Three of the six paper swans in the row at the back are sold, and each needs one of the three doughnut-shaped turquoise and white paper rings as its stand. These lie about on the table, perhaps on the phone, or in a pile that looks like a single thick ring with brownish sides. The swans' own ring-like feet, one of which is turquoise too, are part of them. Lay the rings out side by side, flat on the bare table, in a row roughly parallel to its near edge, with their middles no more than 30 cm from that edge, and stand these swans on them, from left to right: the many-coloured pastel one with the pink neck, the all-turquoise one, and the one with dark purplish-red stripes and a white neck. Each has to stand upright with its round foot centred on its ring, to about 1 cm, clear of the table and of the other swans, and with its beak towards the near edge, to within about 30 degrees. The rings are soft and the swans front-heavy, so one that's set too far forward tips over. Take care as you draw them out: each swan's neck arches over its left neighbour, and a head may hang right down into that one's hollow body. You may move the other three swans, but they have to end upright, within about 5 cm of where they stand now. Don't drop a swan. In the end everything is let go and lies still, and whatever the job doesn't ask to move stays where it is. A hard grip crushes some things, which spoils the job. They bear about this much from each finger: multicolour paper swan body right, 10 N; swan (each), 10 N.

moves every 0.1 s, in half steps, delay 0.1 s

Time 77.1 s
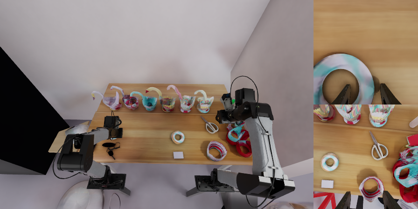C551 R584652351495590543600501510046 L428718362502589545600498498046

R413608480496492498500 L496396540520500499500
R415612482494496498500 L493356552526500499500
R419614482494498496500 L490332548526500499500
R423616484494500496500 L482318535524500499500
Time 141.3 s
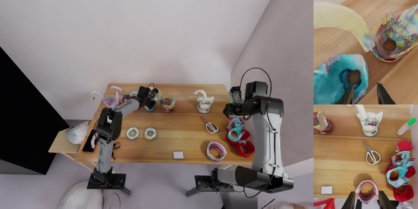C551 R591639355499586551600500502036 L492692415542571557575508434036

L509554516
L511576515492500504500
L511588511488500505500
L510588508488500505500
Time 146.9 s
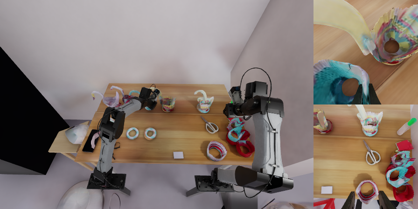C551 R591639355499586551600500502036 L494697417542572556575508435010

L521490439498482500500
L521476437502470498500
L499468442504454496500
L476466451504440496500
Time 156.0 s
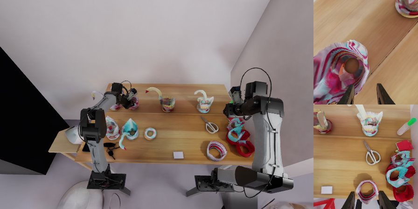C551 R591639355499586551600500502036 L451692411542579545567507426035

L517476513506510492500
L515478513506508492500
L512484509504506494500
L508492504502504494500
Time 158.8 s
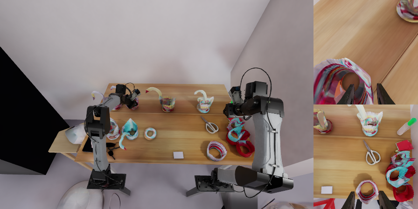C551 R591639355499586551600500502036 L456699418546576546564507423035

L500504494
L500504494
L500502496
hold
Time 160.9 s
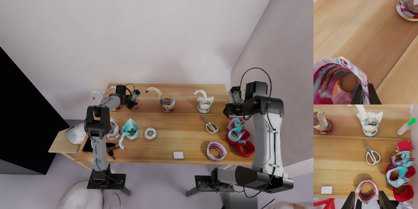C551 R591639355499586551600500502036 L456700417546576545564507423011

L512450501504502498500
L512450501504500498500
L512448505506500498500
L512446509508500498500
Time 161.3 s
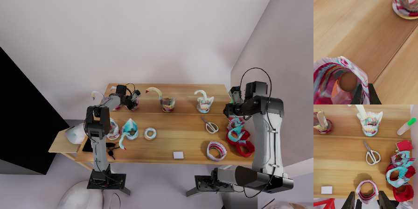C551 R591639355499586551600500502036 L457700415546578542563504423011

L509448512508500498500
L507448514510498498500
L505448518512498499500
L505448518512498499500
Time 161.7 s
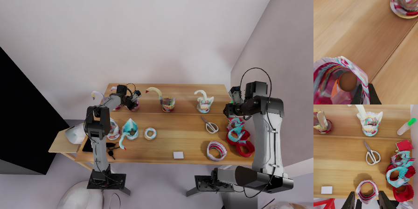C551 R592639355499586551600500502036 L458700414546579541563503422011

L505450518512498499500
L505448518512500499500
L503452518510500498500
L503460516510500498500
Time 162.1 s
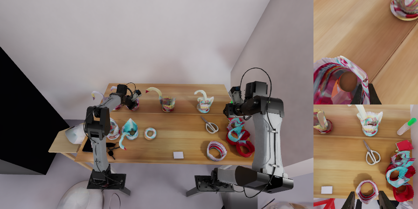C551 R592639355499586551600500502036 L458697414546578542563505423011

L502476510506500498500
L500492504
hold
L500504502
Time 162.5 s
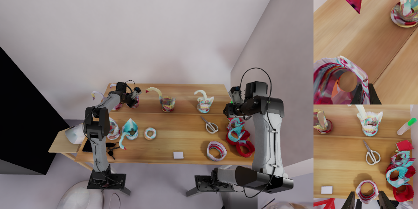C551 R592639355499586551600500502036 L458693416546576545563507423011

L500506500
L500506500
L500506500
L500506500
L500508500
L500508498
L500508498
L500508498
L500508498
L500508498
L500508498
L500508498
L500508498
L515504485498496500500
L529500471496494500500
L546494456494482502500
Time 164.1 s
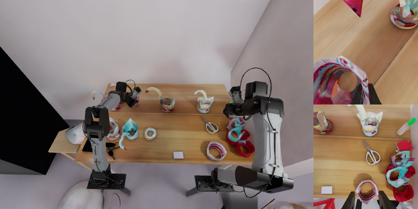C551 R592639355499586551600500502036 L459693416547576545564507423011

L557482447496472502500
L558458451502456502500
L554450455504442502500
L546454458504430500500
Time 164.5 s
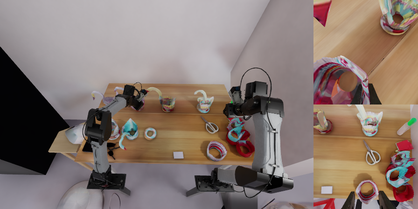C551 R592639355499586551600500502036 L472691409542577548571505429011

L538462464502422498500
L530466465502418498500
L526464467504414498500
L524458461506414496500
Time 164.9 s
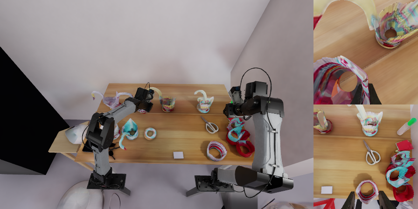C551 R592639355499586551600500502036 L485687401528577557588504452011

L528442463512414495500
L534434464516412493500
L536442458516412491500
L524476457514410495500
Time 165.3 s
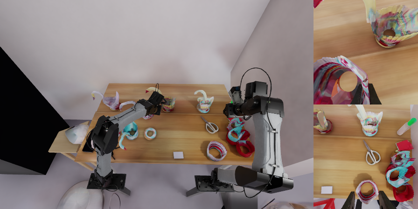C551 R592639355499586551600500502036 L495681390507579561599503484011

L508504454512410497500
L490522461514410499500
L484524467516412499500
L475526473520420501500
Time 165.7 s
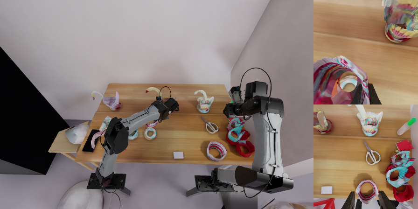C551 R592639355499586551600500502036 L499683378482582555597507522011

L473532477520428501500
L471534483520442503500
L471534489520452503500
L478518499518468505500
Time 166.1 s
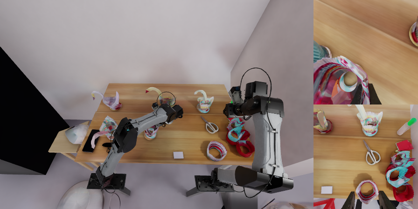C551 R592639355499586551600500502036 L496690372464581547585507553011

L482506503516482507500
L486502507514492509500
L488498507511496511500
L486500507509498512500
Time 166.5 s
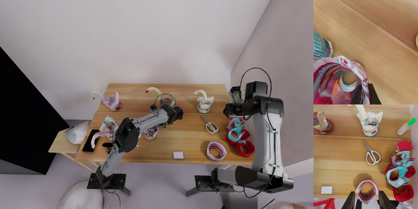C551 R592639355499586551600500502036 L495692371461580545579504562011

L488500507509500512500
L490500508507500512500
L490502504506502510500
L492504502502500506500
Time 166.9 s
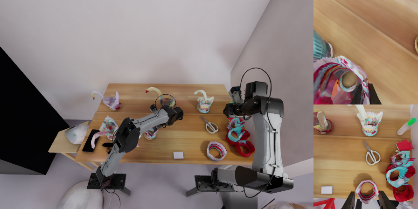C551 R592639355499586551600500502036 L495691372458577548578504562011

L494502500
L494504498
L496504498
L496504498
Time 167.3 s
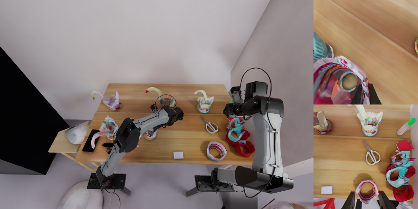C551 R592639355499586551600500502036 L494691373457576549578504562011

L498502498
L498502498
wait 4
L500504498
L500508498496500498500
L498514496
L500516496494500500500
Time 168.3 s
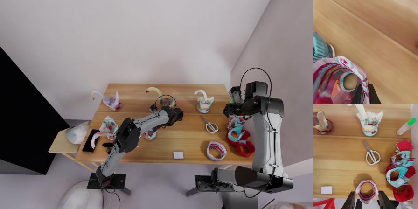C551 R592639355499586551600500502036 L493692372456576547578507562011

L502516496
L506514500
L508516502500500496500
L508516504
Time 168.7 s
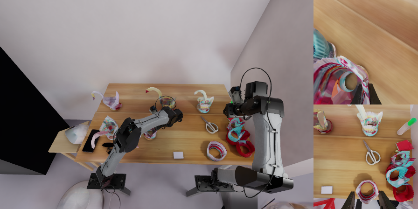C551 R592639355499586551600500502036 L493694371455577546578508562011

L508512504
L506508502
L506506502
L506506502
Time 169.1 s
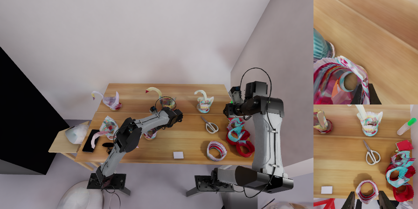C551 R592639355499586551600500502036 L493695371456577546578508562011

L506506502
L504504502
L502504500
hold
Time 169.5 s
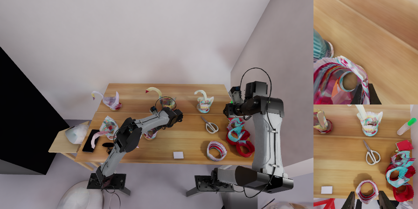C551 R592639355499586551600500502036 L494696372456577546578507562011

hold
hold
hold
L500500500500500500524
L500500500500500500524
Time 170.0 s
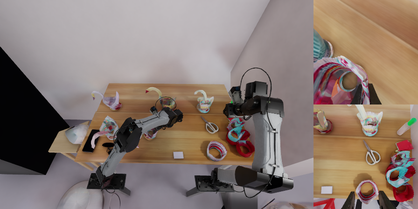C551 R592639355499586551600500502036 L494696372457577546578507562017

L500500500500500500512
hold
hold
hold
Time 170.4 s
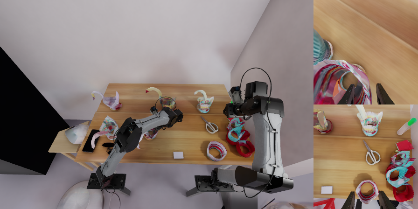C551 R592639355499586551600500502036 L494696372457577546578507562034

L510484502502502496500
L518470505504502492500
L520456503506502492500
L522442503506502492500
L516430503506502492500
L516424503506504490500
L498420498504506492500
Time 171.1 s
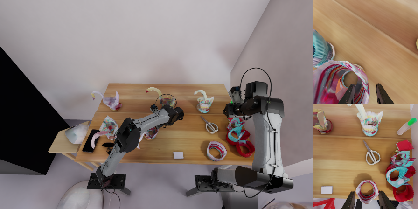C551 R592639355499586551600500502036 L495690372457577547578506562034

L482410493502510494500
L453400484498516494500
L429392477498520494500
L431408483498526492500
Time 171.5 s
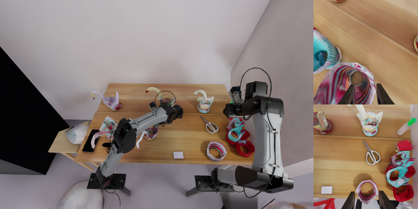C551 R592639355499586551600500502036 L491682370459578547581508558034

L452430496498530490500
L476460497496526496500
L486478493496518500500
L494484494498510500500
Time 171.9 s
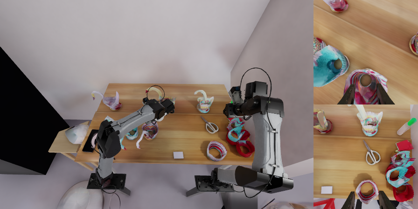C551 R592639355499586551600500502036 L484673369467579551588505548034

L494482496
L496476496502502494500
L496476496502502494500
L496478498502500494500
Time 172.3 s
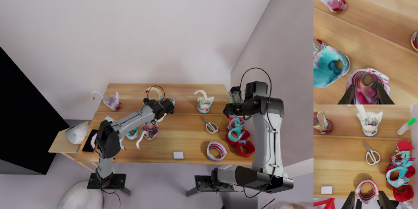C551 R592639355499586551600500502036 L483673369468580551589507545034

L496486500
L498494500
hold
hold
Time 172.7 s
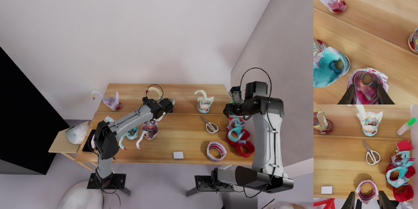C551 R592639355499586551600500502036 L483671369470580552589504545034

hold
hold
hold
hold
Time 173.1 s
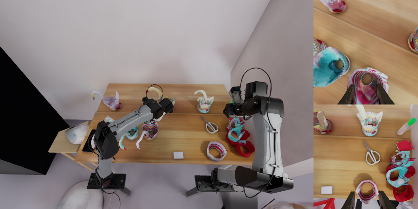C551 R592639355499586551600500502036 L483671369470580552589504545034

hold
hold
hold
hold
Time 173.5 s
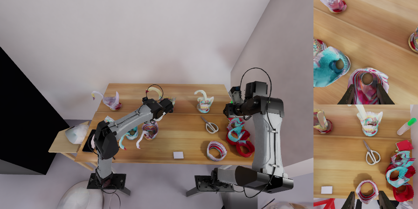C551 R592639355499586551600500502036 L483671368470580552589505545034

hold
hold
hold
hold
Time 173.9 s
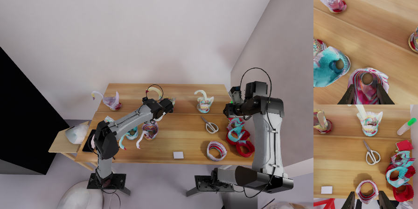C551 R592639355499586551600500502036 L483671368470580552589505545034

done
